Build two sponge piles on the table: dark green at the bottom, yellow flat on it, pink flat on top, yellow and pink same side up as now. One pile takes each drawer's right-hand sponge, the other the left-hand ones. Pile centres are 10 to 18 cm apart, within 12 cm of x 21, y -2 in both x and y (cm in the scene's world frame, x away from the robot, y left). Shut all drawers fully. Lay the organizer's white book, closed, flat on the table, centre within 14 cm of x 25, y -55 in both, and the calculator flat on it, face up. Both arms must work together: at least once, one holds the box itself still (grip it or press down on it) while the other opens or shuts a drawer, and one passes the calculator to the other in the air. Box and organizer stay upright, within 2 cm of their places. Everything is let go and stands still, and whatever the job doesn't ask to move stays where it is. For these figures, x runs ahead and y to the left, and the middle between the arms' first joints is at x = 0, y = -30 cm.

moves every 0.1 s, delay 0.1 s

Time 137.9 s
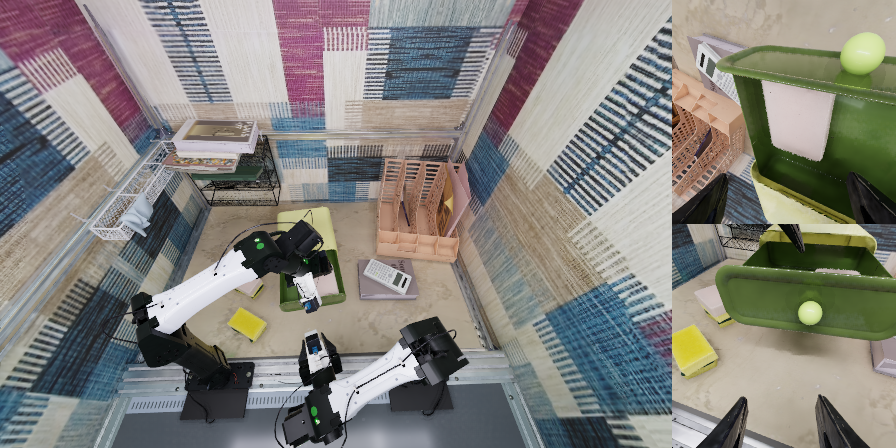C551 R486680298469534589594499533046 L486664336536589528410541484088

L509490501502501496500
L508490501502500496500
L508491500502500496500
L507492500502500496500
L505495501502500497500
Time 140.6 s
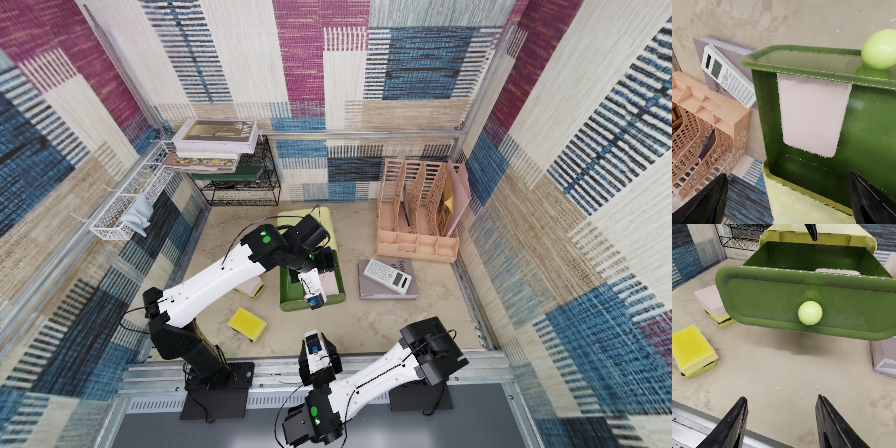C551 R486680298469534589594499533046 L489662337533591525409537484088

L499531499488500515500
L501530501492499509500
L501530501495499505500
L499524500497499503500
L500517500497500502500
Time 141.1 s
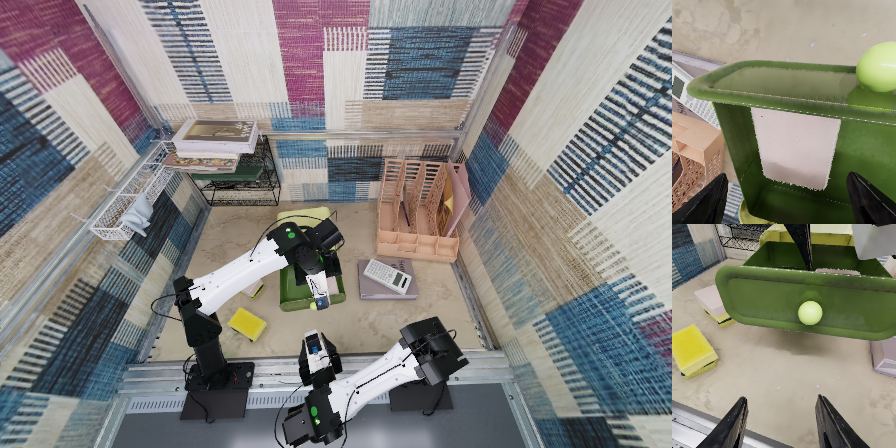C551 R486680298469534589594499533046 L489673337519597516404522481088

L501509500497499502500
L501508499496500503500
L500510499496500503500
L500514498495500506500
L499517498494500507500
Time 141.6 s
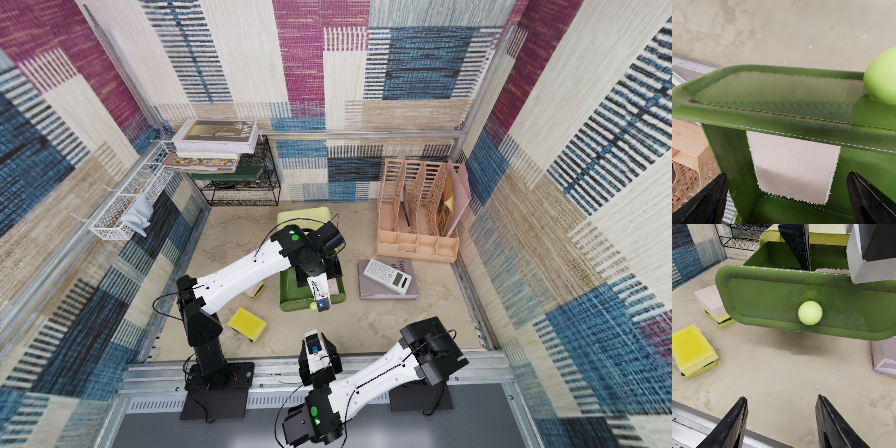C551 R486680298469534589594499533046 L490675337519597515404521481088

L498518497493500508500
L495517497494500508500
L493514497494500507500
L493512497495500507500
L493513497495500507500
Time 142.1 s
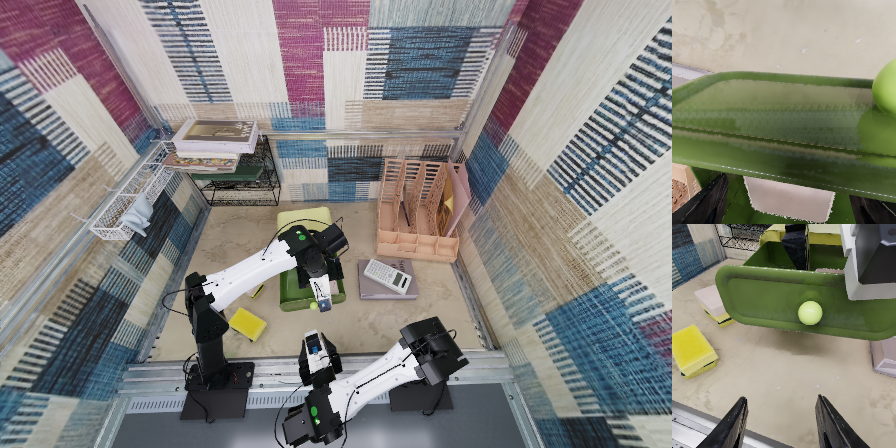C551 R486680298469534589594499533046 L490679337514598512403516480088

L493514498495500507500
L494512498495500506500
L494510499496500505500
L494509499496500505500
L495509498496500505500
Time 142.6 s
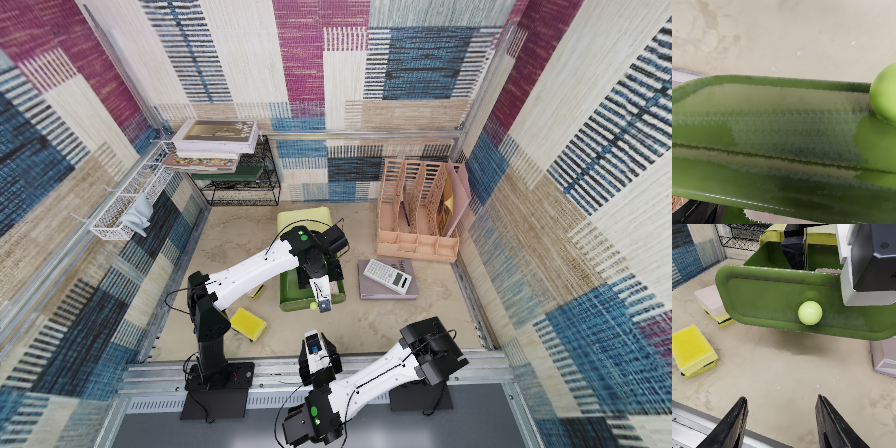C551 R486680298469534589594499533046 L489680337512599510403514480088

L495509498496500505500
L495509498496500505500
L496507499497500504500
L497502499
hold
hold
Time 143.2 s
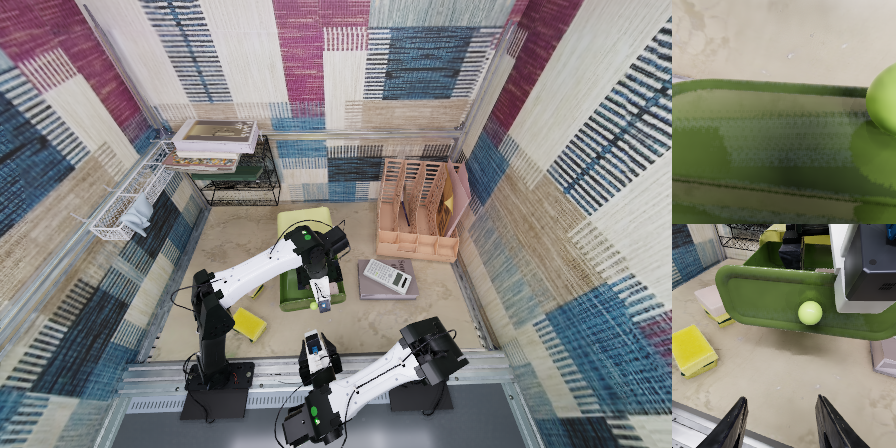C551 R486680298469534589594499533046 L488683337507599507403509479088

hold
hold
hold
L501500500500500499495
L501500500500500499495
L501500500500500499493
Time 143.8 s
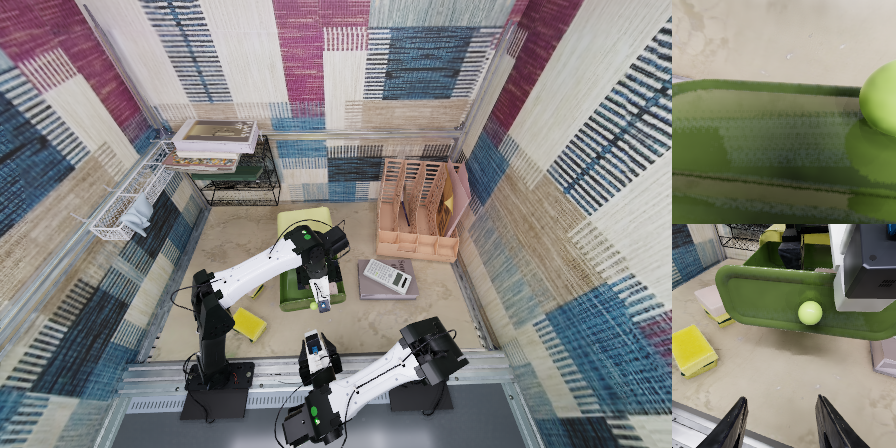C551 R486680298469534589594499533046 L487682337507600507403508479085

L501500500500500499493
L501500500500500500493
L501500500500500500493
L501500500500500500493
L501500500500500500493
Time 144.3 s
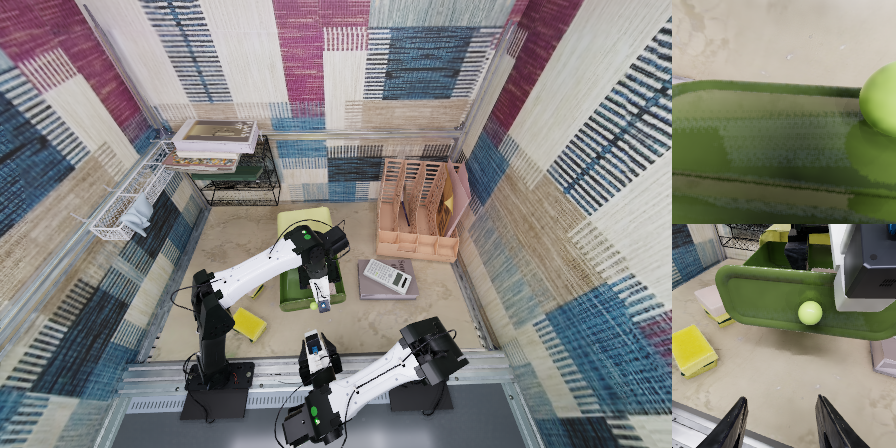C551 R486680298469534589594499533046 L487682336507600507403509479073

L501500500500500500493
L501500500500500500493
L501500500500500500493
L501500500500500500493
L500500500500500500493
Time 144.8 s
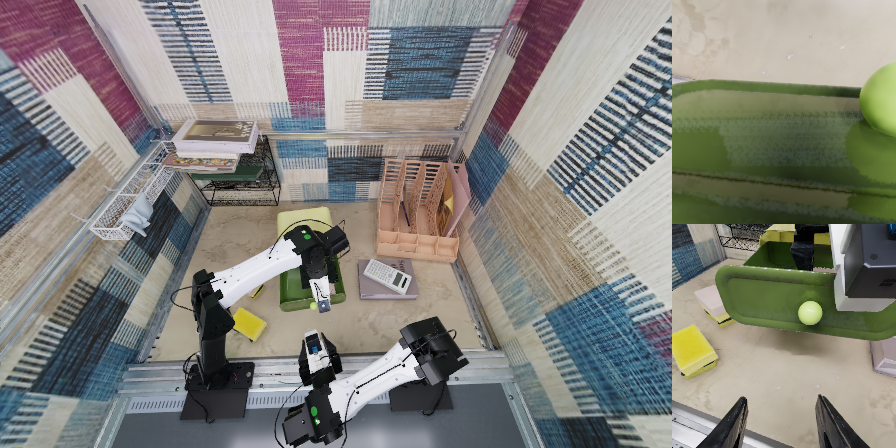C551 R486680298469534589594499533046 L487682336507599507403509479061

L500501500500500500493
L500501500500500500495
L500501500500500500495
L501490500502500498506
L502480500503500495500
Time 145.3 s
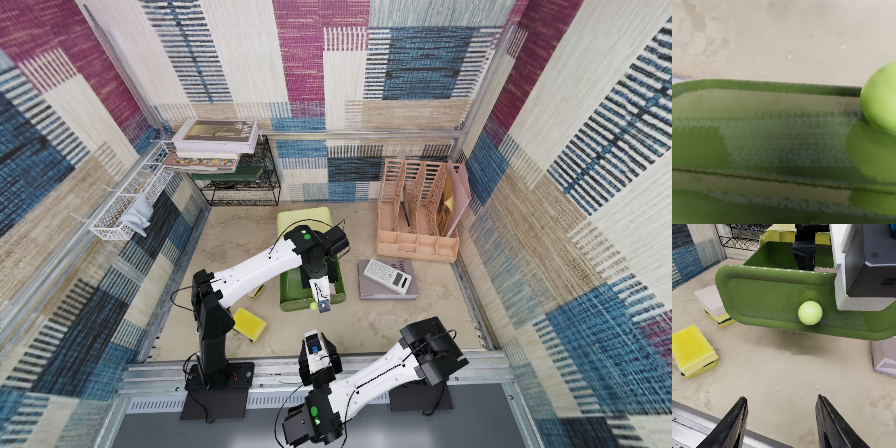C551 R486680298469534589594499533046 L488682337508599507403509479060

L503466501508500490500
L501456501511500485500
L498447501513500483500
L495442502515499482500
L496460502511499488500
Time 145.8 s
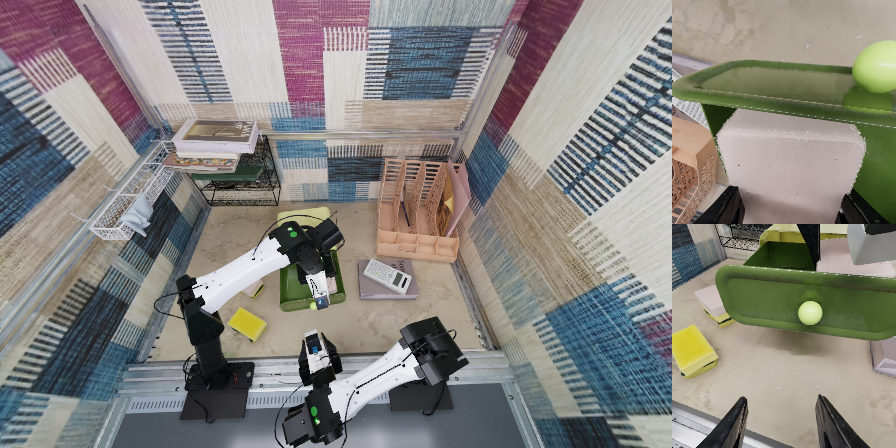C551 R486680298469534589594499533046 L488670337520597516405523480060

L493475504509498492500
L488485506508497495500
R497494507503499501500 L475487508507494497500
R493489513506497502500 L462483510506491498500
R491483518509496503500 L454480511506489499500
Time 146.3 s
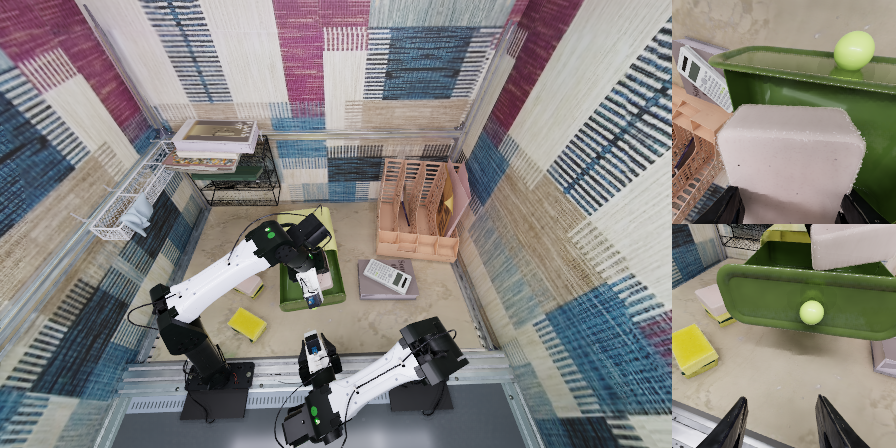C551 R485681298469534589594498534046 L484663338527594523407532479060

R491480515508496504500 L465484507505492500500
R491476516508497506500 L463492500503493501500
R493476518508498506500 L460499496501492501500
R496476524508499506500 L451501495500490501500
R494478524506499506500 L450498493500489500500
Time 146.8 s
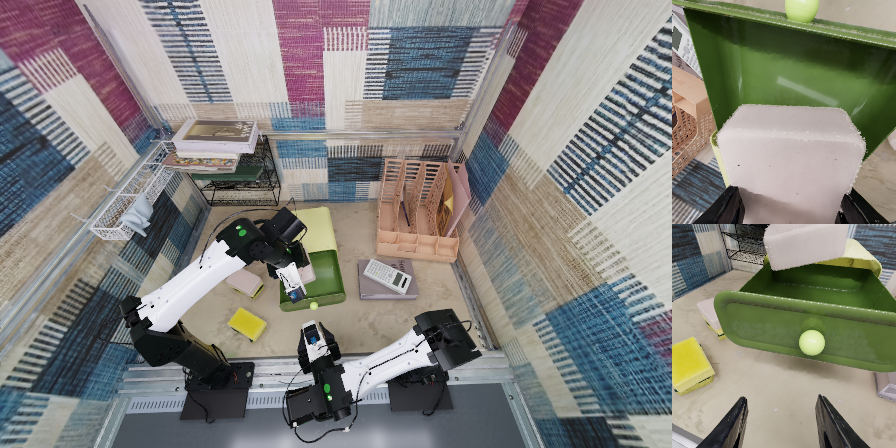C551 R484678306465527590593496537046 L469660340524593528411533469060

R491482521504499506500 L452499489500489500500
R488485518502499506500 L456503487498489500500
R487489517501498505500 L457507484497488500500
R488491517500497505500 L458508483497486499500
R488492515499497506500 L463508483497487499500
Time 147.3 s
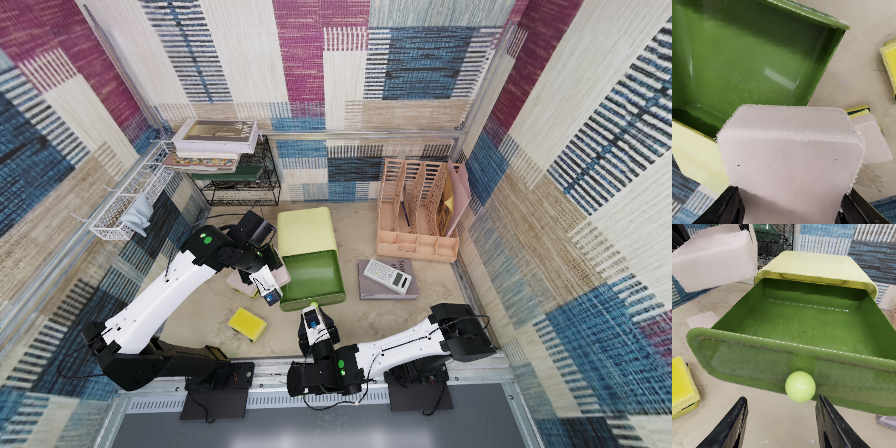C551 R483675315466523591593495536046 L451661336519594529417531455060

R487490519499496506500 L464511482498486499500
R486488523499495507500 L465515481497484499500
R488488520499495507500 L471514484497486499500
R487487526499495507500 L475518484497484500500
R487487532500495507500 L477524483496482501500
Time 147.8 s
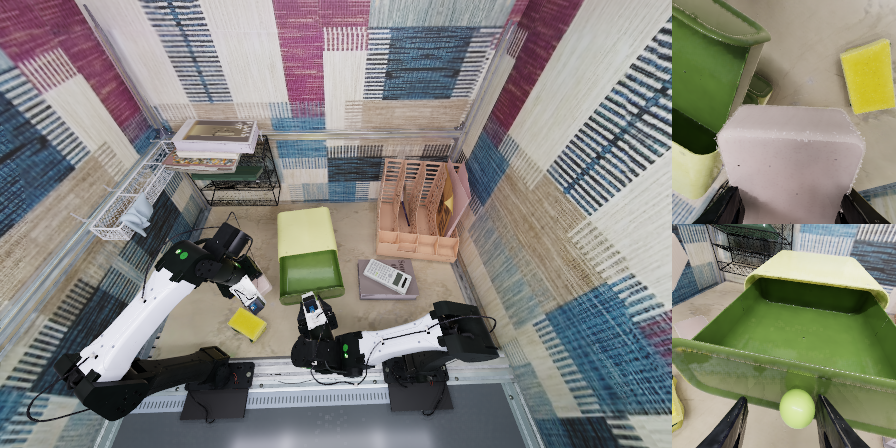C551 R482676324465523591593494537046 L437666330514595528426529439060

R489488526500495507500 L483521486496485501500
R489490526500496506500 L483520489497485501500
R489491528500496505500 L483523489496485502500
R489493533500497505500 L481529486495484503500
R489493536501498505500 L482529487495484503500
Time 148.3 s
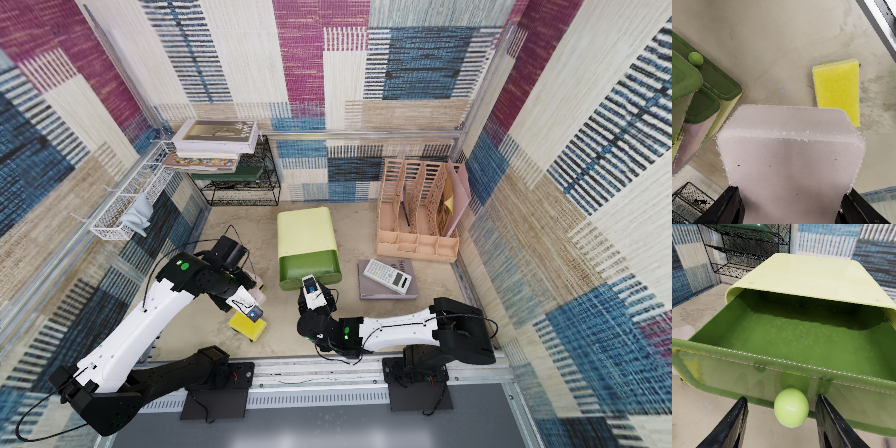C551 R481676337466525591593495536046 L431675323508598520437521426060

R487491532501497506500 L483525489497485502500
R486487529501497507500 L484523491498487502500
R486483519502497508500 L489514495500490502500
R486481516502497508500 L490513496500491502500
R487481514502497508500 L490513496500492502500
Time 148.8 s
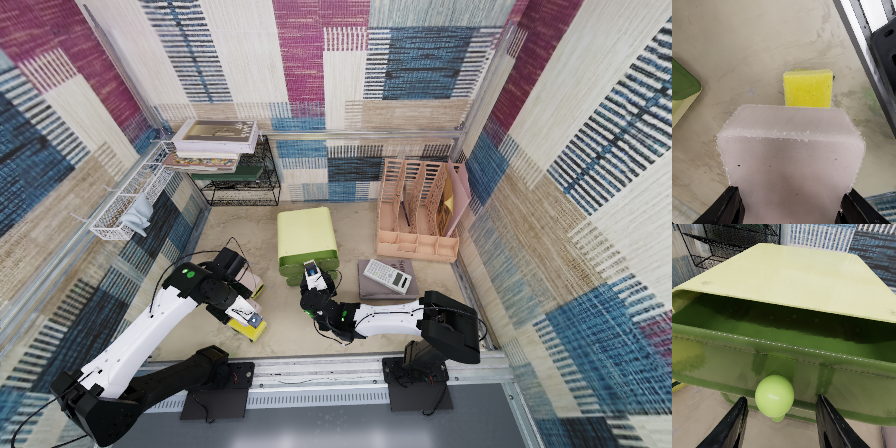C551 R482680349469527591594492534046 L426684317503599513447513416060

R488481513502497508500 L490513496500493502500
R488481513503498508500 L491511496500494502500
R488482512503498508500 L492509497501495502500
R488482513503498508500 L492509497500495502500
R488481510503498508500 L493506498501496502500
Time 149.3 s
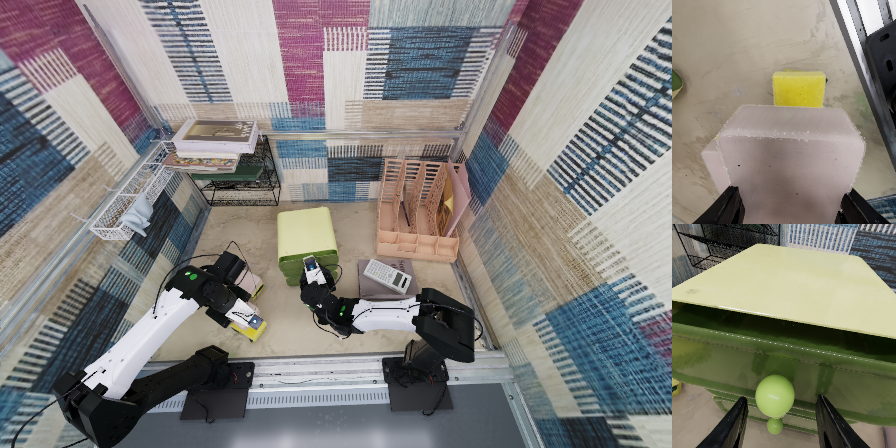C551 R481680353469527591594492534046 L424688315501600510452509413060

R490481510503498508500 L494504499502497501500
R491481510503499508500 L495503500502498501500
R491481512503499508500 L495503500502498501500
R491482511503500508500 L496502500
R491482508503499508500 L496502500
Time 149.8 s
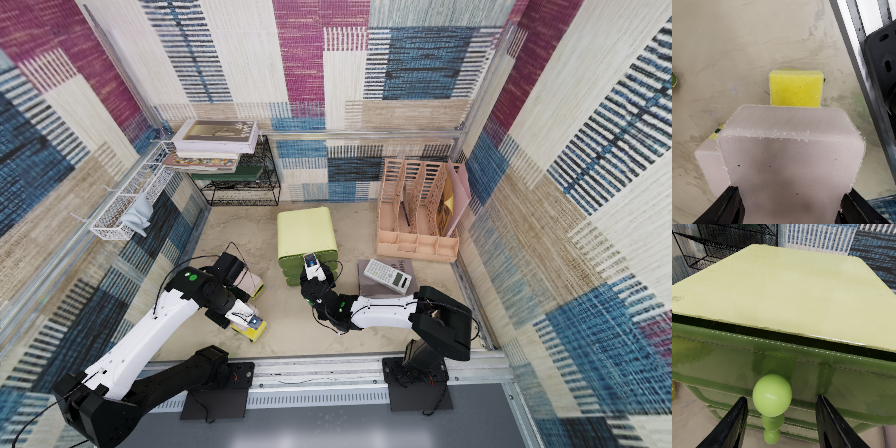C551 R481680356469528591594492534046 L424689315501600509454509412060

R491481506503499508500 L497502500
R491481504503498508500 L498501500
R491481504503498508500
R491481504503498508500
R492483504503499507500
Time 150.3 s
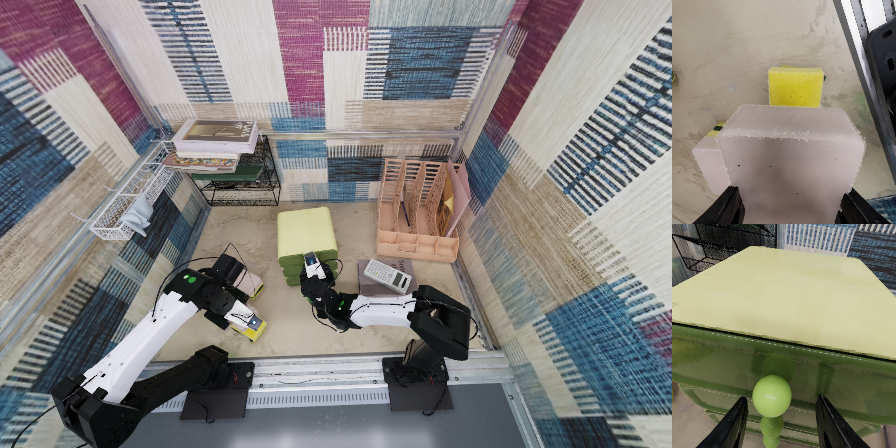C551 R481679357469527591594493534046 L423690315500599511454510412060

R494487502502499506500
R496492501501499504500
R498495501
R499496501
R500498501
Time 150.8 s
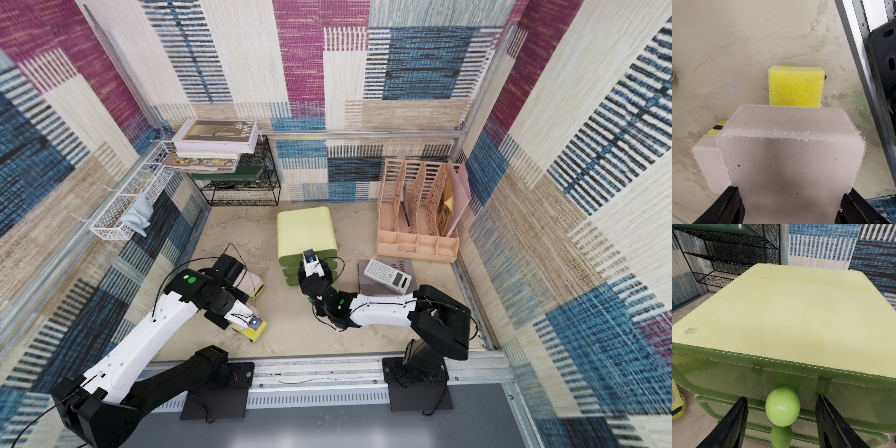C551 R479676358467524591594498535046 L423690315499599511455510411060

hold
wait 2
R506500491500503500500 L502511506503500499500
R512500482500506499500 L504521512505500498500
R514501473500506499500 L504533511505500498500
R516503465500505498500 L504536510504501498500
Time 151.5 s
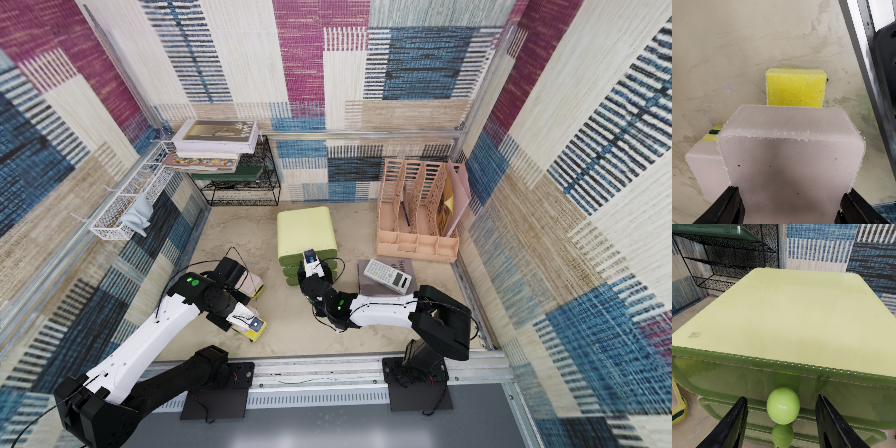C551 R479674356467522592594500534046 L423695315500599511455510411060

R518510464499504496500 L503532508504501499500
R519516465498504494500 L502525507503501499500
R518517469498503493500 L501520504502501499500
R517516471499503493500 L499519500500501500500
R517515474499503493500 L499512500
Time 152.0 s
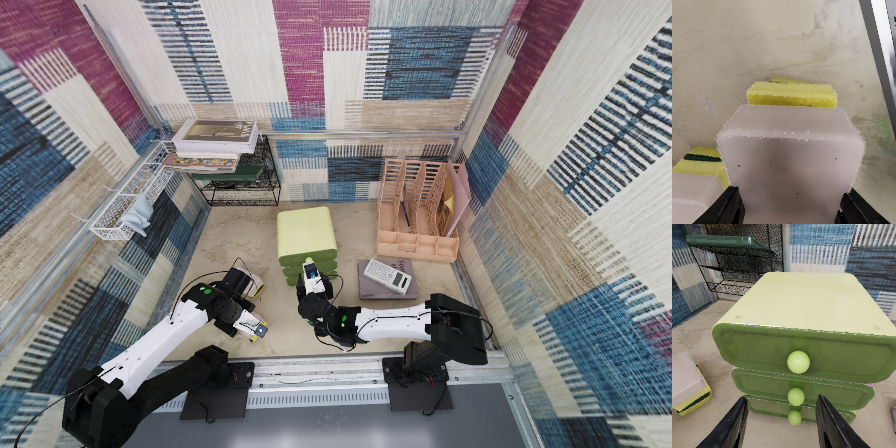C551 R479672343466520592594502534046 L423707314499599511455509411060

R516515476499503493500 L500505502
R514514479499501494500 L501500504501501500529
R512513480500500494500 L501500503501501500529
R512513486500501494500 L500500502500501500517
R512514491500502494500
